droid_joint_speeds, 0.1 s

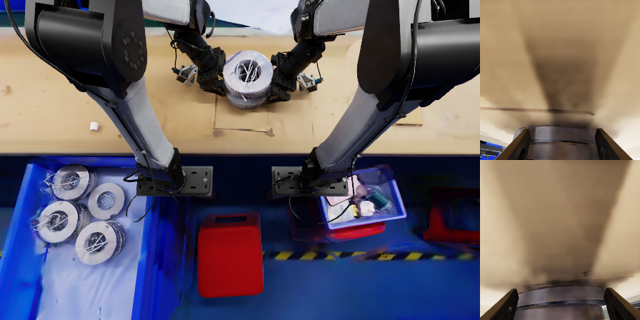R joints 6 103 57 -42 -25 102, 289 -85 19, -2 42 -91, -99 8 6, 87. L joints -11 109 65 -46 24 -98, 304 60 21, -8 -40 -91, 100 -7 -6, 66. Camera -73 6 558, 24 0 -97, 0 -100 0

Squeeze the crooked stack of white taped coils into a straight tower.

[0.01, -0.01, -0.01, 0.02, 0.03, 0.01, 0.13, 0.01, -0.01, 0.00, 0.00, -0.03, 0.00, 0.41]
